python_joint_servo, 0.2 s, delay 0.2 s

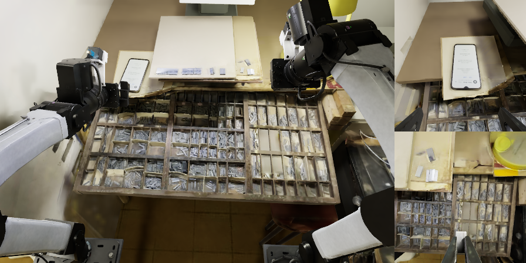R joints 16 88 96 -67 6 11, 360 -208 296, 52 3 -85, 6 -100 0, 11. L joints -6 77 48 -2 -2 -1, 414 250 217, 87 -6 -50, -7 -100 -1, 94. Camera -104 -12 736, 58 1 -82, 3 -100 1
right.servo_j([0.275, 1.531, 1.681, -1.176, 0.113, 0.184])
right.gripper.move(0.011)
left.servo_j([-0.108, 1.343, 0.846, -0.026, -0.039, -0.010])
left.gripper.move(0.094)

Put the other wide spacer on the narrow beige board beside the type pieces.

right.servo_j([0.339, 1.703, 1.954, -1.284, 0.188, 0.278])
right.gripper.move(0.006)
left.servo_j([-0.116, 1.344, 0.851, -0.025, -0.051, -0.010])
